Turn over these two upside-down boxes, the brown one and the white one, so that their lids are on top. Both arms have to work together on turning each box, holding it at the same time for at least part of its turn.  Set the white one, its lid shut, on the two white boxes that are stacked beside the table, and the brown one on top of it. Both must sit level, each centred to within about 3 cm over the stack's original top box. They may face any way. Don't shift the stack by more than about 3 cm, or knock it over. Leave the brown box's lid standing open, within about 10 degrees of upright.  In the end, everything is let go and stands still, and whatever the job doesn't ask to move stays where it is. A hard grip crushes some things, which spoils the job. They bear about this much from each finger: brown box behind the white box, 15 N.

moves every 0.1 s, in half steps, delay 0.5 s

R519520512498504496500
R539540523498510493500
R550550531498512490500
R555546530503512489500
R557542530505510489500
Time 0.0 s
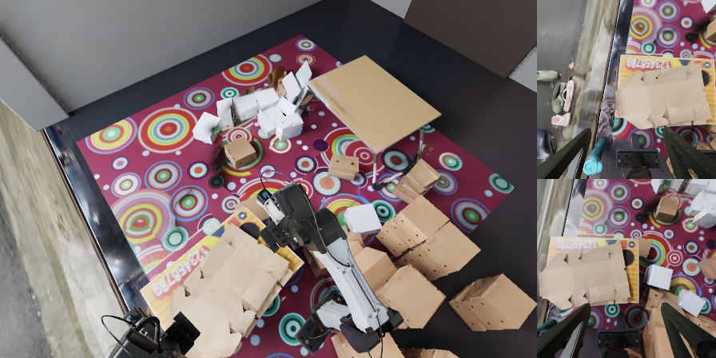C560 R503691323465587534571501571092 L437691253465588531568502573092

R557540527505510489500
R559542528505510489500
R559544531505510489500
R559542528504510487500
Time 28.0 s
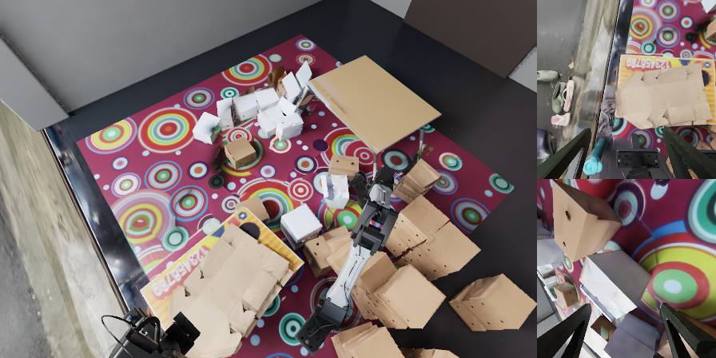C560 R595777396481587546551548429090 L437691253465588531568502573092

R491422519529454469500
R491422519527454468500
R489422520527454468500
R488422522529454469500
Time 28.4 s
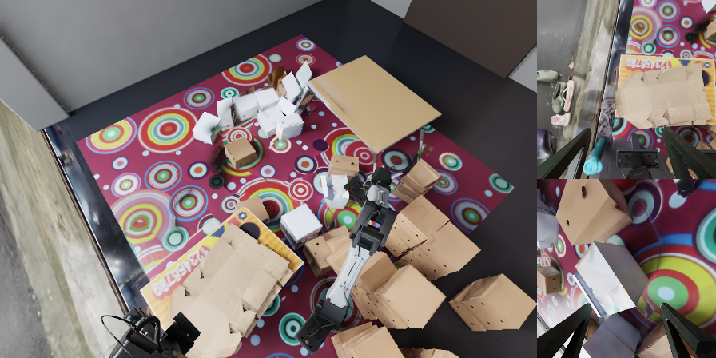C560 R593778395482587546571544444090 L437691253465588531568502573092

R488422522529454469500
R489424520529454469500
R489424520529454469500
R488424522529454469500
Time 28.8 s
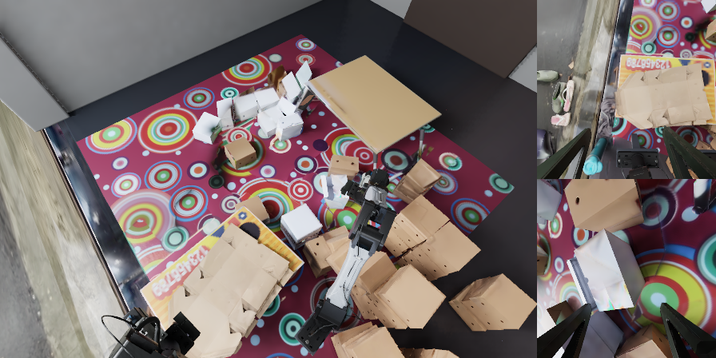C560 R591779394483587546586536464090 L437691253465588531568502573092

R488424522529454469500
R488426522529454469500
R489426520529454469500
R489426520527454471500
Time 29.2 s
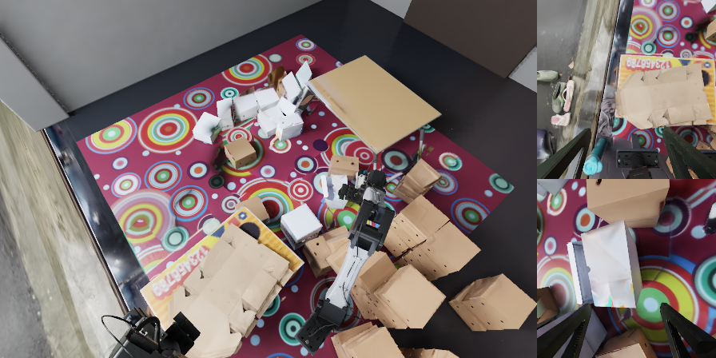C560 R589780394483587546595526485090 L437691253465588531568502573092

R491422521526466478500
R495420526524478487500
R496418524521488492500
R498418526521494495500
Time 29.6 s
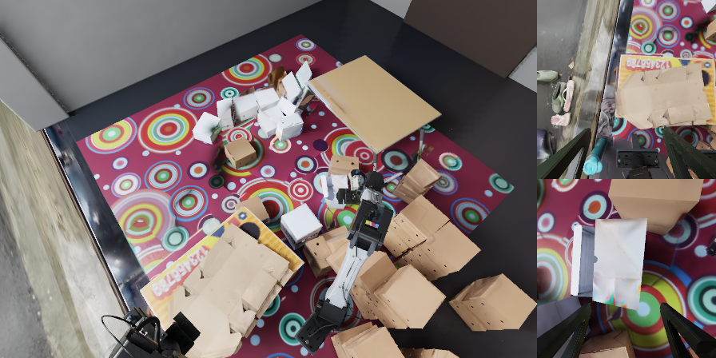C560 R588781393483587546599514508090 L437691253465588531568502573092

R498416526520496497500
R498418526520498497500
R499424524518498498500
R498442517514498500500
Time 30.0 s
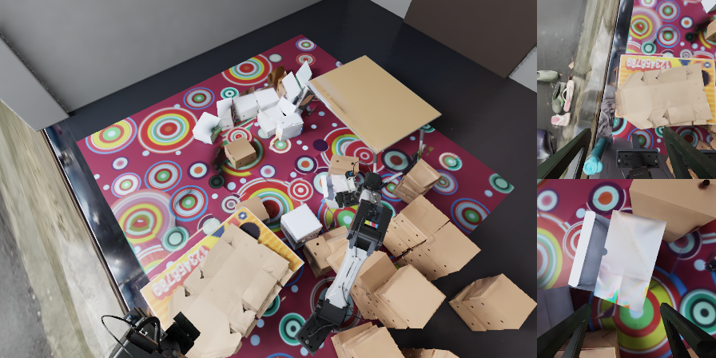C560 R587782393483587546597506524090 L437691253465588531568502573092

R496468510509500503500
R496490502
R496502499
hold
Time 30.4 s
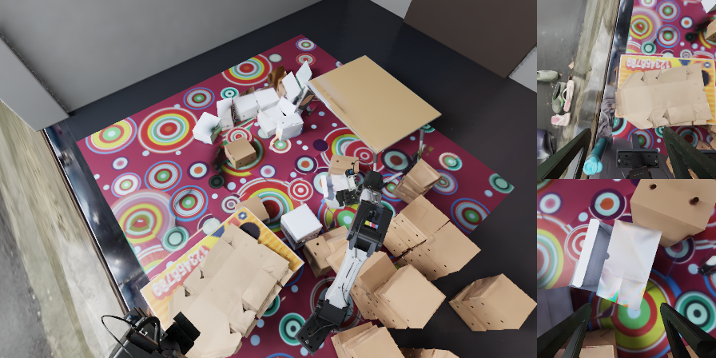C560 R587778394485586549597502526090 L437691253465588531568502573092

hold
hold
R499508504499506507500
R496516507498512514500
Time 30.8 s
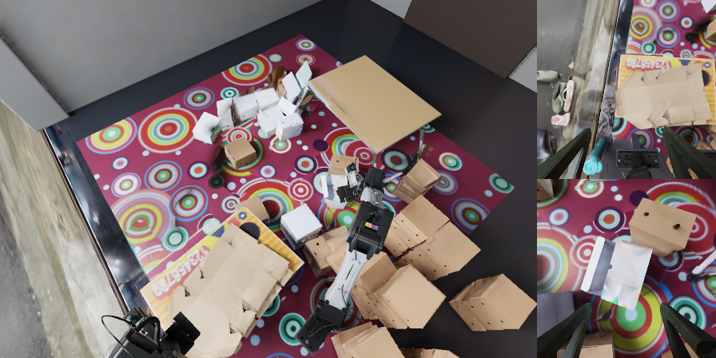C560 R587772396484583554596501527090 L437691253465588531568502573092

R495526511498518520500
R493536513496520524500
R492548512494522527500
R492562509491522530500
R495566511492516523500
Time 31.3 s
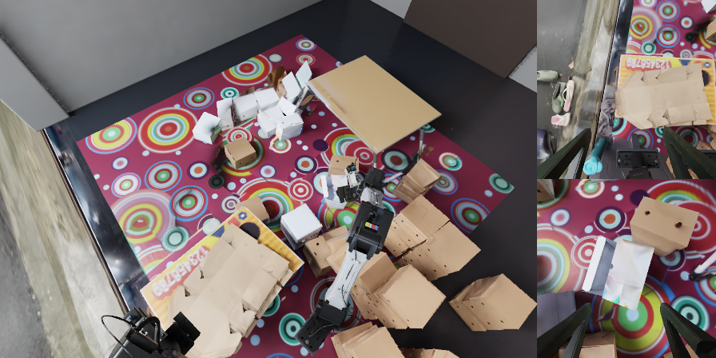C560 R586772396483583554597503526090 L437691253465588531568502573092

R499562518493510516500
R503554523495504509500
R504550525
R499552521
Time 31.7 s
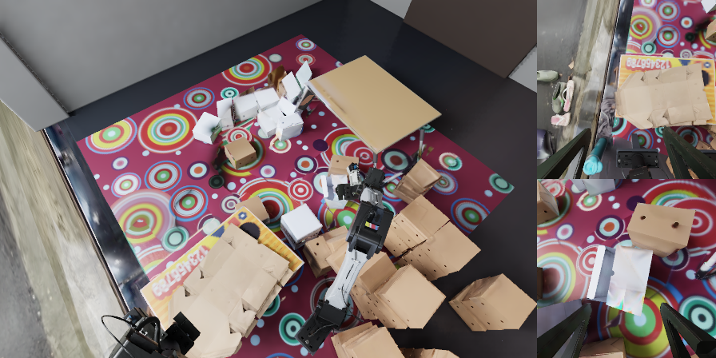C560 R585772398480580556598512517090 L437691253465588531568502573092

R496554516
R490550510
R486544509
R483538509
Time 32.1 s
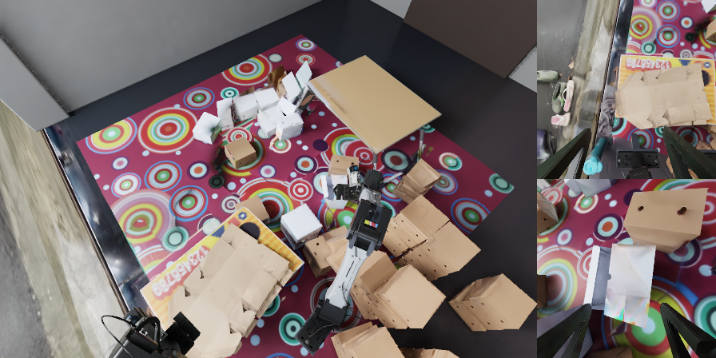C560 R585778400478580556597519511090 L437691253465588531568502573092

R483538506
R489544500493504499500
R496548499494506497500
R504558498491510492500
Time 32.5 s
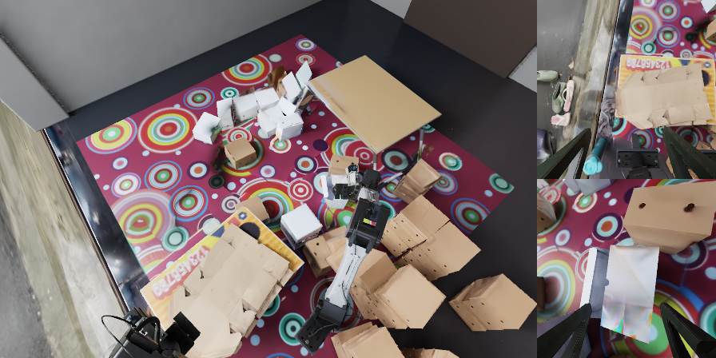C560 R584780402477580556597520512090 L437691253465588531568502573092

R505568494488514486500
R505570489486514489500
R505574486484514488500
R511576486485516486500
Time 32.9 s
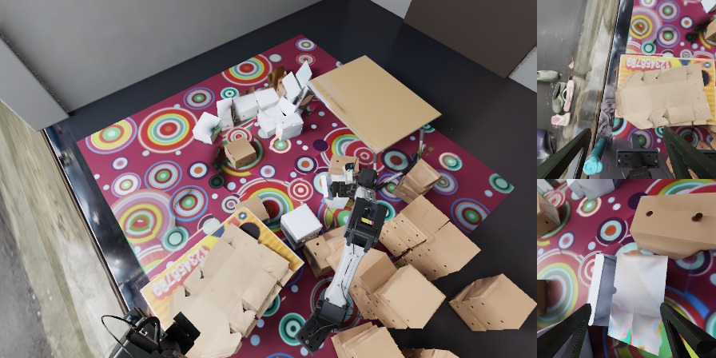C560 R581780405477578558597520513090 L437691253465588531568502573092

R515578487485518483500
R512576481483514489500
R512578481481514488500
R515574484484516485500
